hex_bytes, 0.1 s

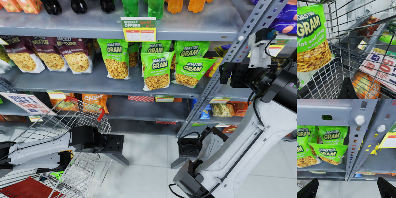R 287 333 316, 3 52 85, 100 -3 -2, 95. L -582 907 133, -69 65 33, -59 -76 27, 0. Camera 651, 0 86 51, 100 0 0

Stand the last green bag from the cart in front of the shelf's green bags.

8008008008008008000008237B280C8677F8841B3F
